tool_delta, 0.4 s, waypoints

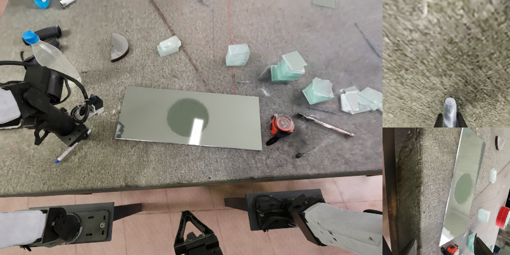R 9 382 -56, -23 70 68, -13 -72 69, 56. L -322 547 178, 0 100 4, 78 2 -62, 12. Camera 571, 3 93 35, 100 -3 0

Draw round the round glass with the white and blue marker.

R505501502500500500500 L522521468498501497488
